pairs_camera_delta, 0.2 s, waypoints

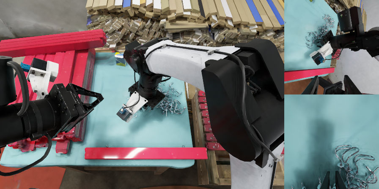R 6 46 595, -9 60 80, -74 -58 35, 11. L -108 19 373, 58 -16 80, 64 -52 -57, 43. Camera 569, 0 -48 -88

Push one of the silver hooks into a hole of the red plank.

R: position x=-5 y=-11 z=-15 rotation rx=+1.2 ry=-0.8 rz=+0.0 grip=-1 | L: position x=+0 y=-1 z=+0 rotation rx=-0.3 ry=+0.3 rz=+0.1 grip=-1
